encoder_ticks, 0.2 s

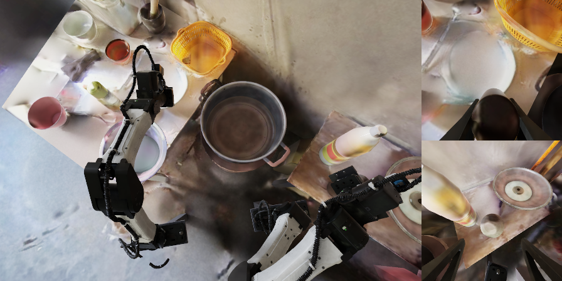R joints -59 34 44 -55 14 7, 68 -421 207, 14 -72 -68, -96 -27 9, 93. L joints -11 120 91 -24 0 -1, 528 125 87, 58 -12 -81, -18 -98 1, 49. Camera 131 -33 826, 23 1 -97, -16 -99 -5
1378,2435,2550,1420,2211,2130,93,1919,3418,3079,1773,2049,2035,49

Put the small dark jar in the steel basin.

1378,2435,2550,1420,2211,2130,94,1954,3290,2999,1709,2036,2027,7
